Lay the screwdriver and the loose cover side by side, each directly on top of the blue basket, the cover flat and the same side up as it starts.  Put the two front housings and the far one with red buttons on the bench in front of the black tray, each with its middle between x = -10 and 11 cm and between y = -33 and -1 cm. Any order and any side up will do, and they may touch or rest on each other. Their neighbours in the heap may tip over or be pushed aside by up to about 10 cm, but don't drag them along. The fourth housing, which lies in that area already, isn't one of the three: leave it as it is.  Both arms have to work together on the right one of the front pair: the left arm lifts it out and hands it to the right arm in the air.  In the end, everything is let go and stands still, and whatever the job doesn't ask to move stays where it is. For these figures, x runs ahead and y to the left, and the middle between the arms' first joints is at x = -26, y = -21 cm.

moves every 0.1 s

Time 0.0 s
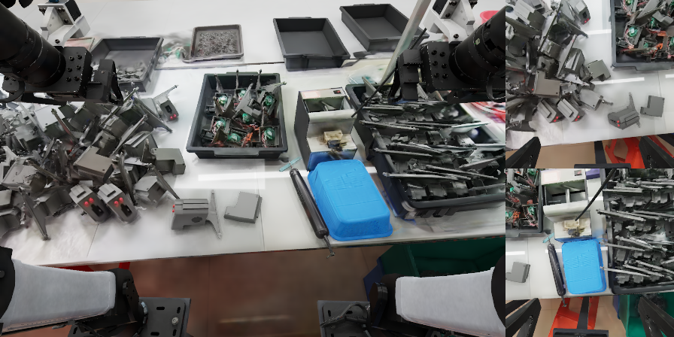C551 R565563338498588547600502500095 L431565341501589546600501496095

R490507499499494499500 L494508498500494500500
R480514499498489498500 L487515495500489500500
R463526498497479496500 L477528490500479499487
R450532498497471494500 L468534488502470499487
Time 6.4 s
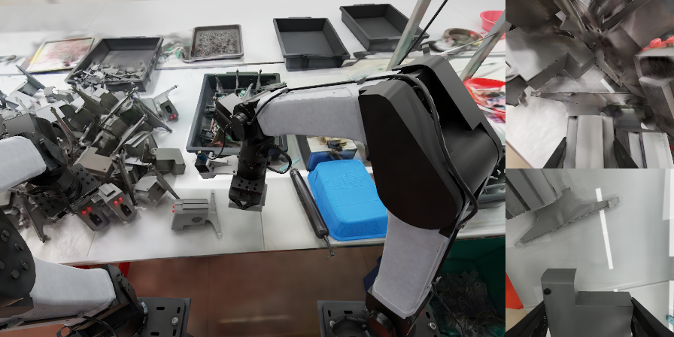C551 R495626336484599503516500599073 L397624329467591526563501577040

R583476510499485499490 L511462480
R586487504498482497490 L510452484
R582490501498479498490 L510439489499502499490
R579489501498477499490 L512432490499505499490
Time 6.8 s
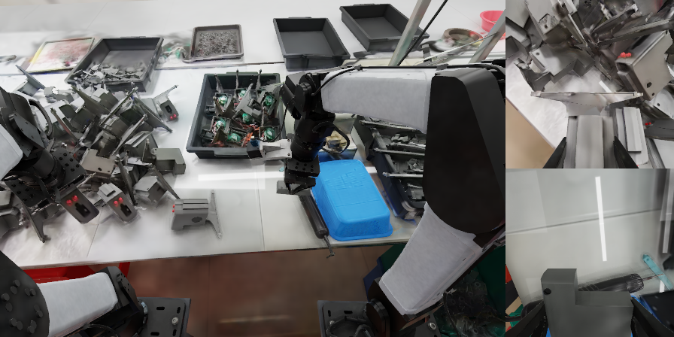C551 R522622342486599501506500600073 L398607328466590529564500577040

R575489502499478500490 L528437488497511498490
R571490502499479500490 L543444488496517497490
R561492506499483501490 L564466494494522497490
R554494510500486501490 L576482498495523498490
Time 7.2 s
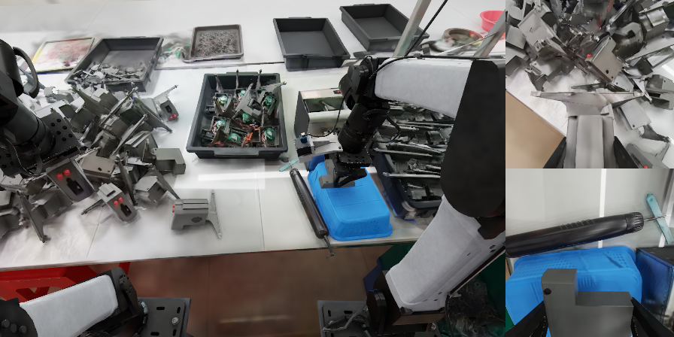C551 R546620345486599499492499600073 L412589330473589536579500561040

R545503511499489501490 L581496501495522498490
R541511510497492501490 L576499503496518499490
R529517505497494501490 L570498508499515500490
R519520503498496500490 L568500513501513501490
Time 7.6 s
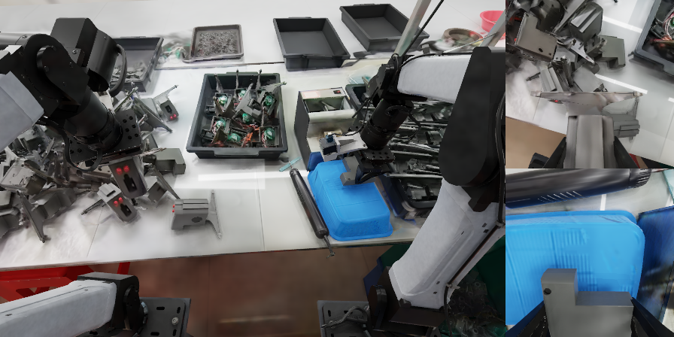C551 R558624349485599497486501599073 L441589333487592537595500532040

R508513500499497500490 L565506517501511501490
R505508498 L564509520503510501490
R503505496 L563513526505509500490
R503505495 L564515530506509499490
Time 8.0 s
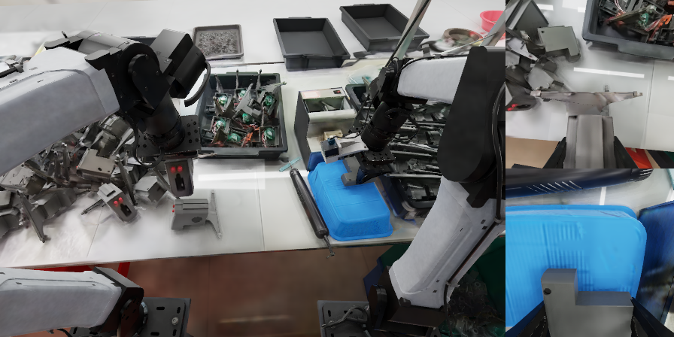C551 R559625350485599499483499599073 L464595338493593535599503512040

R503505495 L562519533507509499490
R503505494 L562521534507509498490
R503504495 L549528530507507498490
R503503496 L537533527507504497490
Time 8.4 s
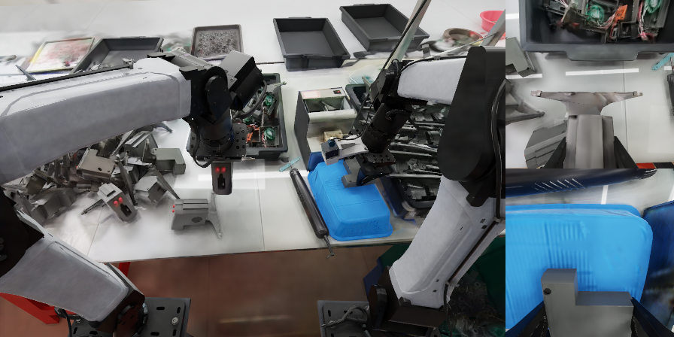C551 R559626349485599497484500599073 L483606346498593536600503499040

R502501497 L520540521507501497490
R501500498 L509549514505500498490
R501500498 L504547509504499499490
R501500498 L504539509505499499490
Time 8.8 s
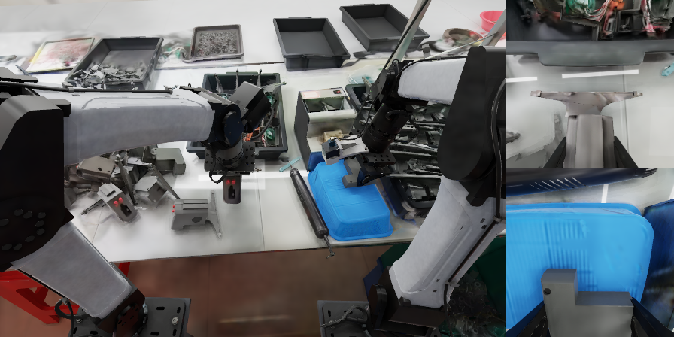C551 R559626349485599497484500599073 L486621348498593537600502498040

R501500498 L504530509506499498490
R500500498 L502526507505499498490
R500501498 L501517505504499499490
L500508504504499499490
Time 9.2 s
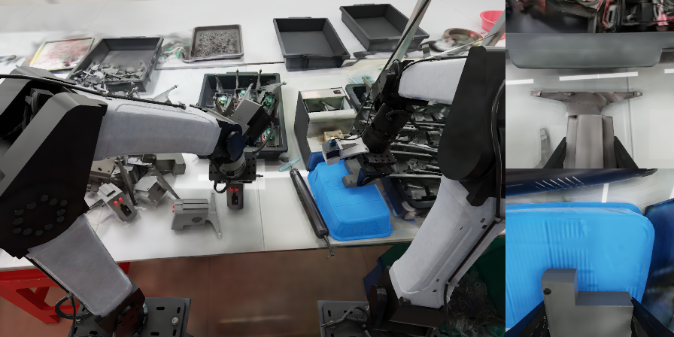C551 R559626349485599497484501599073 L487629350500592539600501498040

L499502503503499500490
L498501501
L496502499
L496502499
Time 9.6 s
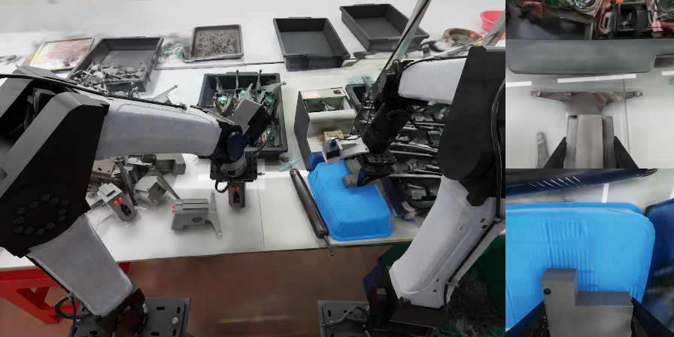C551 R559626349485599497484501599073 L487629351501592540600500498040

L496502499
L496502499
L498500500
hold
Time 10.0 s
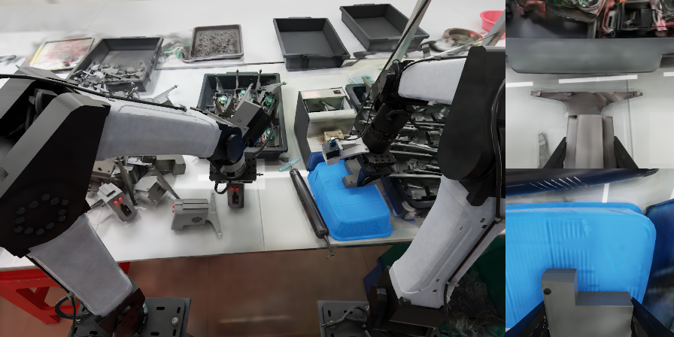C551 R559626349485599497484501599073 L487630351500591541600501499040

hold
hold
hold
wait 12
R500500500500500500518 L499500499500500500525
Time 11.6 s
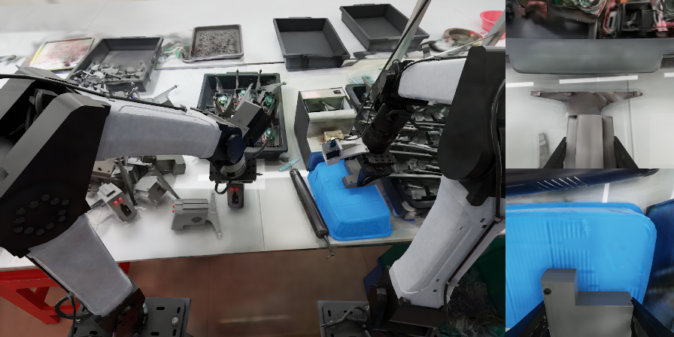C551 R559626349485599497484501599073 L487630351499591541600501499041

R500500500500500500518 L499500499500500500525
R500500500500500500516 L500500499500500500522
R500497502 L502497502
R501483505507500499500 L503485501504500497500
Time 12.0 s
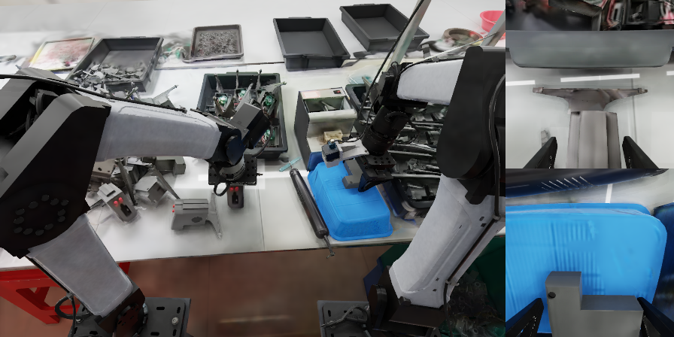C551 R559627347485599494484503599089 L486630350499592540600502499064

R502470505511500499500 L503473499506500495500
R496463501513511499495 L502457496509500493500
R490461497513521500495 L500449493510499492500
R483472492509532501490 L483455483507495495500
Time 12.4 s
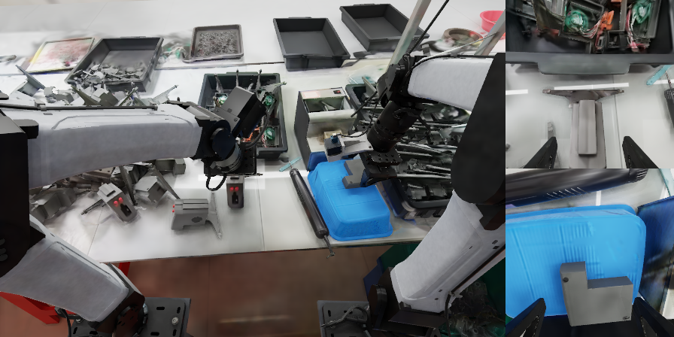C551 R559619345486599504495496600083 L487615349506586550600494499064

R479484492506539503493 L467463474504491499500
R475491493504542504490 L448475466500486503500
R476492495504545505493 L437482462498482506500
R477490498506546504490 L429488461498479507500
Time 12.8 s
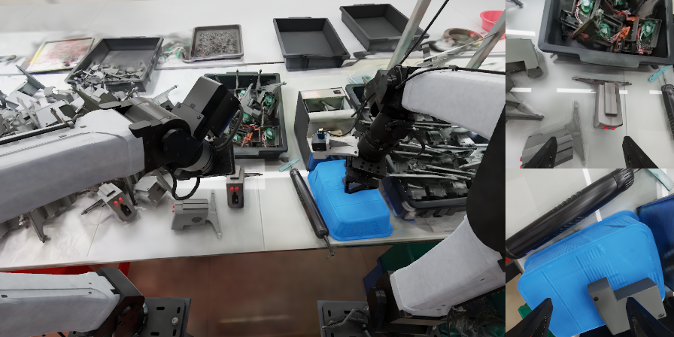C551 R551619339487599506532499595070 L473604338501584555599492509064

R478489499507547504493 L423490463498476508500
R477489499507548504490 L420494469502473508500
R478490500507548505493 L419497475506470508500
R477490499507549505487 L424504485512468508500
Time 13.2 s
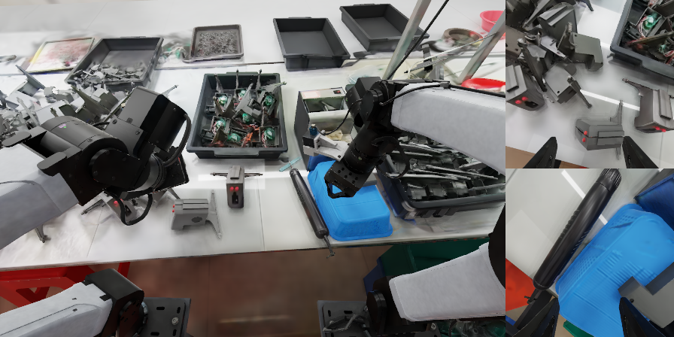C551 R543619333490599510568500573056 L449600329482580557593495536064

R477490500507549505491 L430507495516468508500
R475499501507547505492 L438509505520469507500
R473508502507545505500 L442506514524469507500
R476517506508535505500 L449512518525472506500
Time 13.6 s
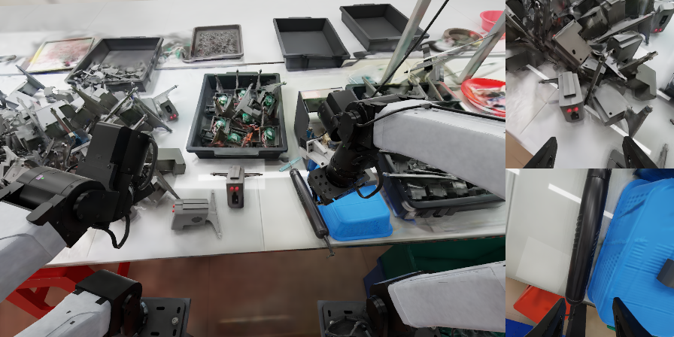C551 R536622327494599511591501542046 L428606326456568559577494564064

R479520512509525504500 L455519520525476505500
R486510519511516504500 L469521518521484503500
R490501522511510504500 L481516518517491502500
R493493522511506504500 L492501519514496501500
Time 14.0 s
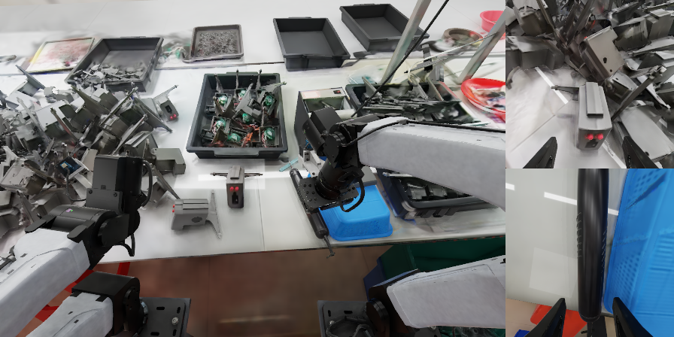C551 R533628327496599513596501527046 L419617327444559558565487575064

R493492520510504503500 L496493517510498501500
R494492517509502502500 L497490513508499501500
R495493516508502502500 L497492509505499501500
R495493513507501502500 L497495506503499501500
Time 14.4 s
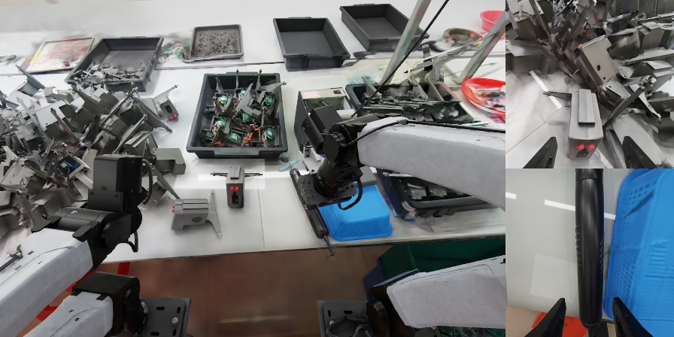C551 R532627329495598517597501525046 L419616330444555562564482574064

R496494510505500502500 L497496504
R497495506504499501500 L497497503
R498495504 L498498502
R499496502 L499499502
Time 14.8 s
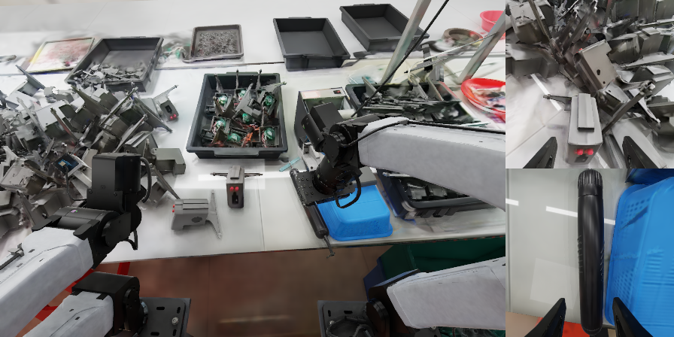C551 R532626331494598520597501524046 L418615331443554562564482575064

R499498501
hold
hold
hold
R500508506 L497509501495500501500
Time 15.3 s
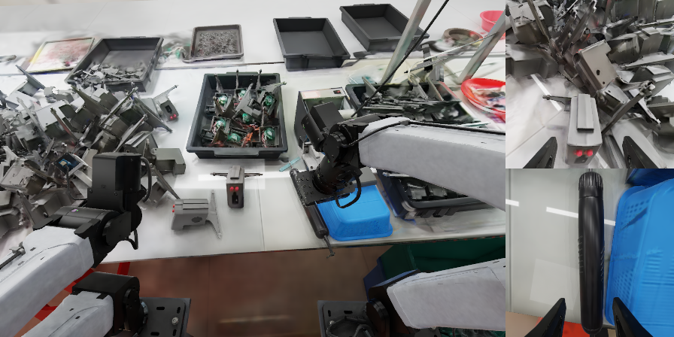C551 R531626331494598521597501525046 L418616331443554562564482575064

R499516511498499500500 L494519502490500502500
R499516510 L494518502491500501500
R499519509 L497518503492501500500
R499515510499500500500 L500516504494502499500
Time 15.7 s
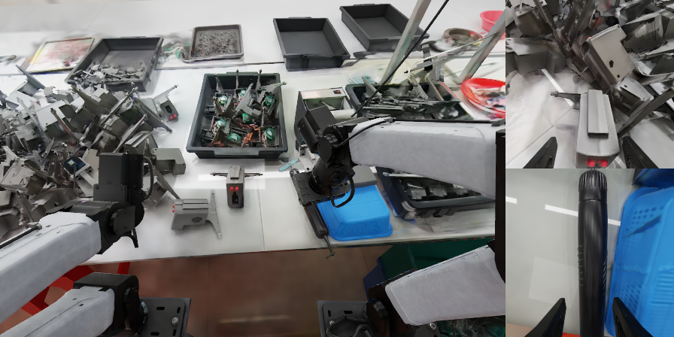C551 R531631333494598519597500526046 L415622331440559554563493578064

R500516510 L501517504494502498500
R501516507498500499500 L502515503495502498500
R501513506 L503513502496502498500
R501512505 L503510503497502498500
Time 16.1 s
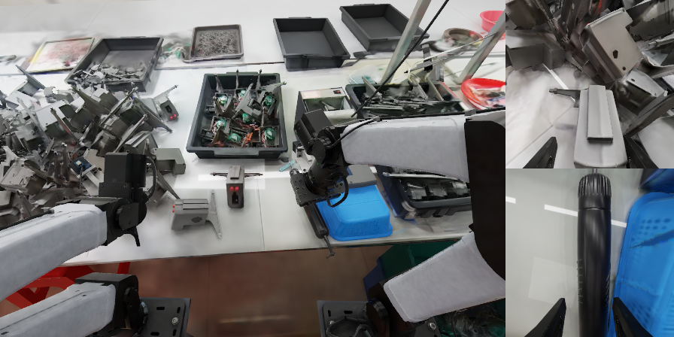C551 R530634335495598519597500526046 L414626331440562550563499578064

R501512504498500500500 L503512502496502497500
R502513504 L503512501496502497500
R502514503497500499500 L503511502497501497500
R502512503 L503510502498501497500
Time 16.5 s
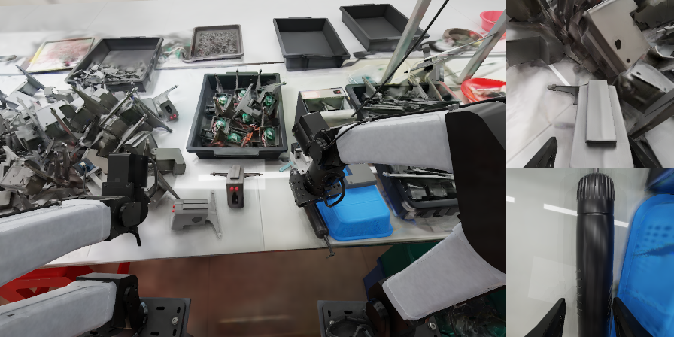C551 R530637336495598517597500526046 L414629331440565547563502578064

R502508502 L503507502498501498500
R502505502 L503504502
R503504501 L503502501
R503504501 L503502501
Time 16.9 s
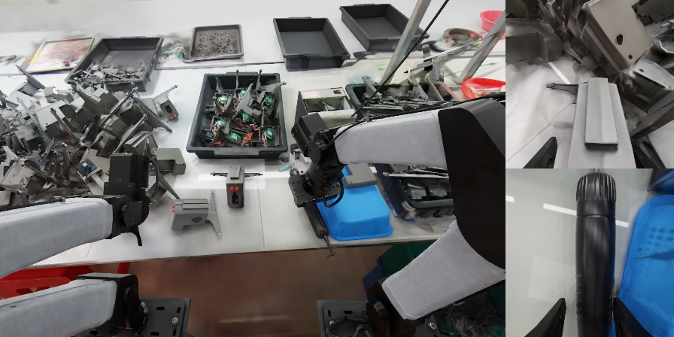C551 R530638337495598517597500526046 L414630331440565546563503578064

R503504500498500500460 L503502501500501498460
R502504500498500500460 L503502501500501498460
R500502500498500501470 L503502501500501498460
R500502499499500500470 L503502500500501498461
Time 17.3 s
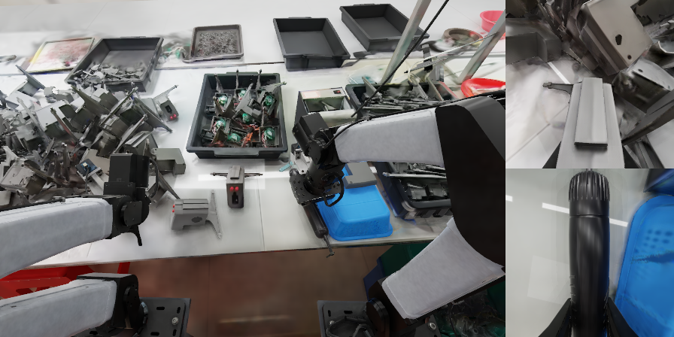C551 R530638337496598517597500526031 L414630332440565547563502578041

R501502499499500500470 L503502500500501498461
R501502498 L502502500500501498461
R501502498 L502501500
R501502498
R501502498 L502501500
R501502498
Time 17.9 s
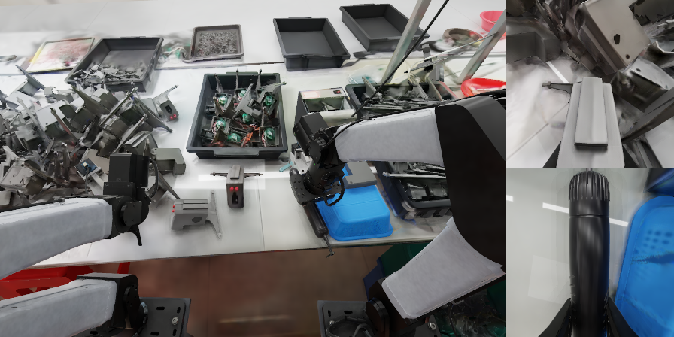C551 R530638337496598517597500526031 L415630332441566547564501577040

R501502498
R501502498
R502494493 L498500489
R503486488 L495499479
R504470486 L490499467
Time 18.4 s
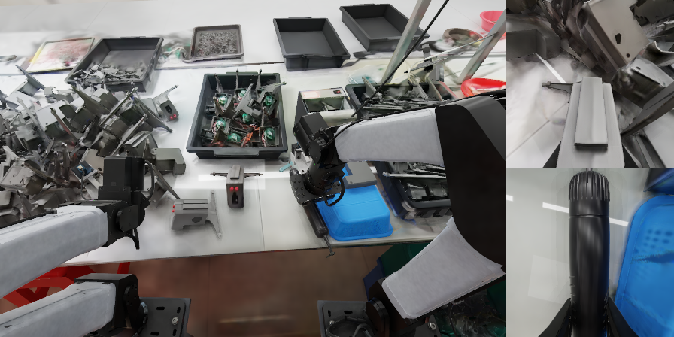C551 R531638336496599515597500526031 L415630329444566550564497577040

R504453485 L486500461497499502490
R510441488502502501490 L487487464495500503490
R515434494504503501490 L491475469494501504490
R532447493504506501490 L495459479493501504490
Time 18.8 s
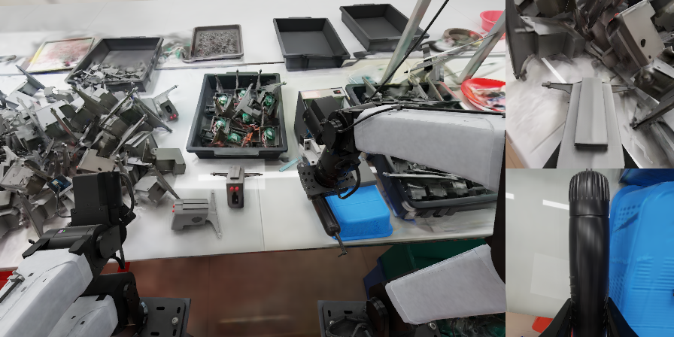C551 R535625333496599515597500523031 L412624320444565552564494577040

R546464487501507500490 L496445486493501504490
R543486485500506500490 L497438491493501504490
R532499486 L497437492494501504490
R515510490 L505440498494509504490
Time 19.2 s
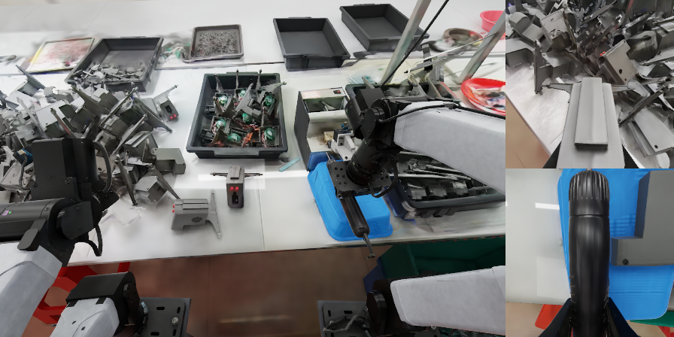C551 R549622329499599513599500513031 L413603320446565553566494575040

R504513496503497501490 L512442505494516504490
R498505504506498501490 L525459513495526504490
R497500506506499501490 L535474519496533504490
R497500505505499501490 L545489523496538504490
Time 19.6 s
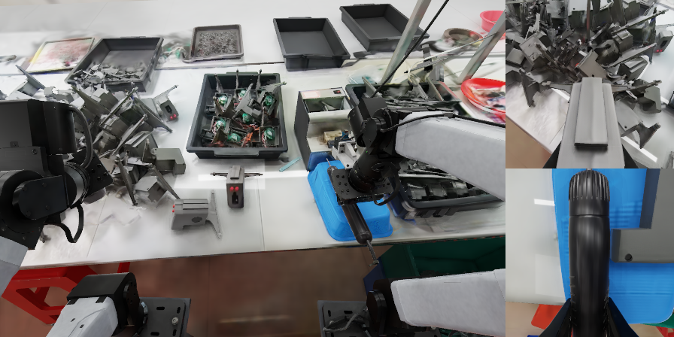C551 R550625328498599513599500515031 L421591324460567563583497556040

R498500504504499501490 L548491526498540504490
R498500504504499501490 L550489526501540504490
R497500503504499501490 L552486525504540503490
R498499503503499501490 L556487521507540502490
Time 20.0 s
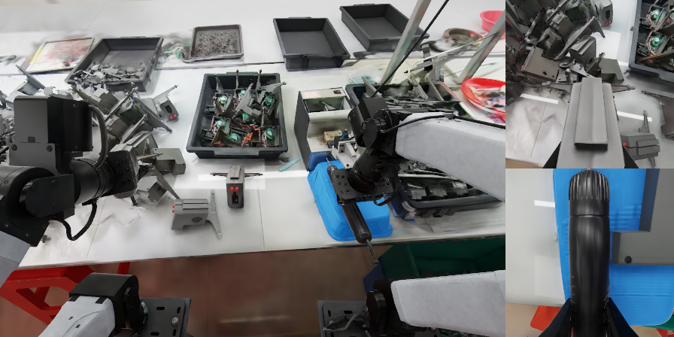C551 R550625328498599514599500516031 L437593328488571569598499518040

R498499503 L559489517508540502490
R498500502502500501517 L563493510508540502490
R498499502502500501518 L566500504507540501490
R498499501502500501516 L568506497506540501490
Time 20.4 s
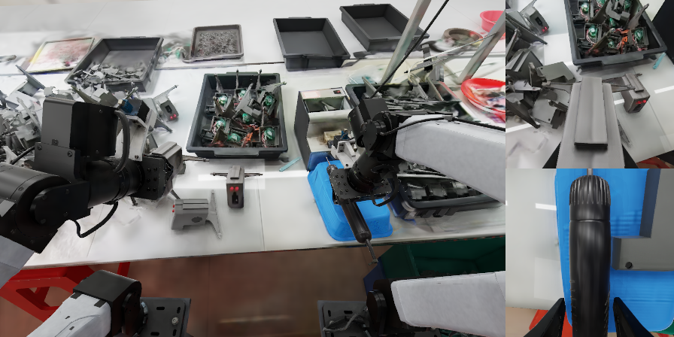C551 R549625330498599516599500516047 L454594329515569570598499481040

R499498499 L569509493506538500490
R500488495503500500500 L571509490507538500490
R501477493507500500500 L572508489507538499490
R493466493507507503500 L567512491508533498490
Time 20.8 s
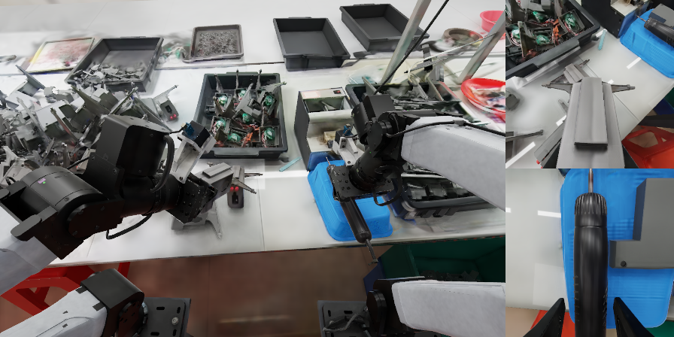C551 R549620330497597524599500516048 L478602322545571554578498437040

R486461492503514505500 L563516493508528497490
R476471496493523509505 L548518497508518496490
R470478502486530511505 L536514502509510495490
R468488502480535512506 L522503508510504494490
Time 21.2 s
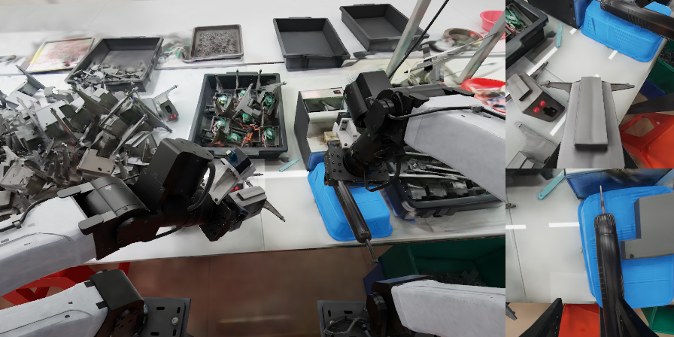C551 R541611332492597523600508498053 L491612317555572542562498422040

R466492500477537513500 L513495509508501495490
R466491499477538513505 L508488512508499496490
R465488499477538513500 L507487511507498496490
R465489499477538513505 L506489510506498497490
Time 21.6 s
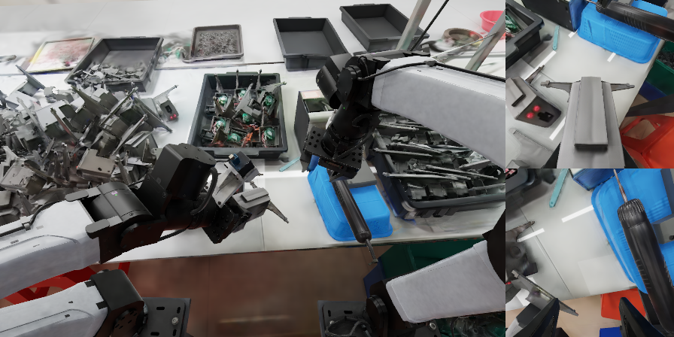C551 R530609336484598508591518464059 L493613317557570543562498421040

R464489498476538513500 L505490509506498497490
R462490495476537512505 L505491508505499498490
R459491493476535512500 L503493506504499499490
R462495486481527508500 L502496504
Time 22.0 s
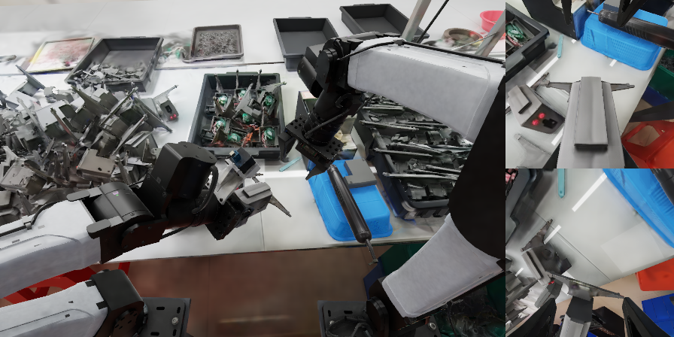C551 R520607338473596499574520436065 L494611319557568546562500422040

R466498481485520505500 L501497502
R479499484490513502500 L501498501
R490499490493509501500
R499500494495507499500
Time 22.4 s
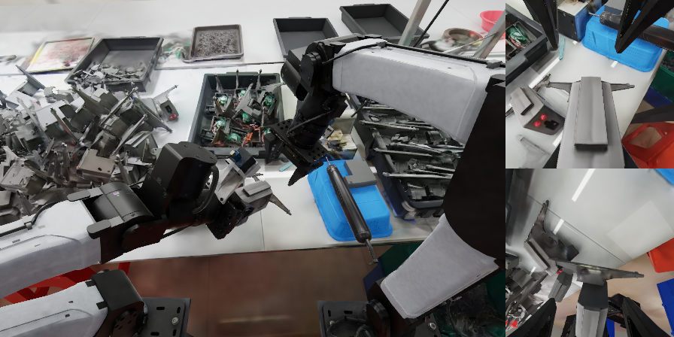C551 R511606334467594493563517424065 L494611320557567547563501422040

R501501495496504499500
R502501495496503498500
R502501495497502498500
R502501496497502498500
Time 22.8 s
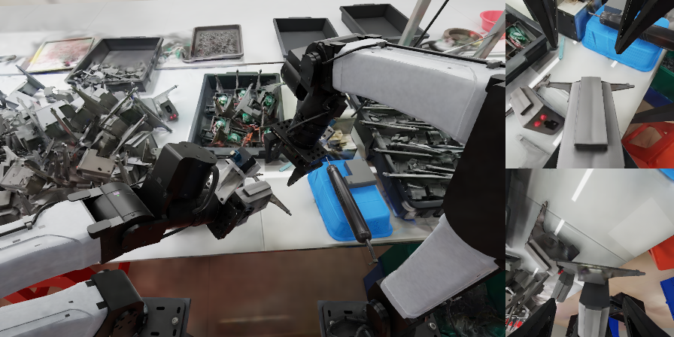C551 R511606334466594493561516422065 L494611320557567547563501422040

R502501496
R501501497
R501501498
hold
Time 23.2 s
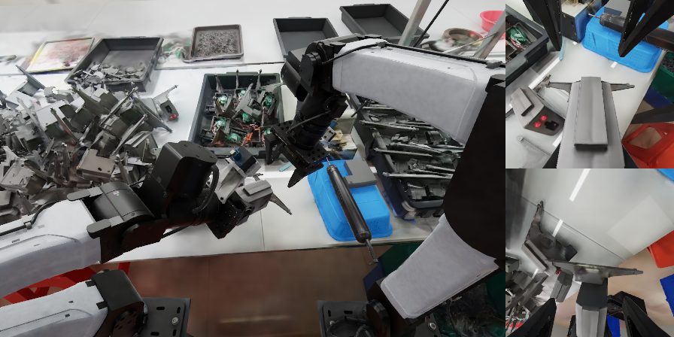C551 R511606333467594492560514421065 L494610320557567547563501422040

hold
hold
hold
R500499502
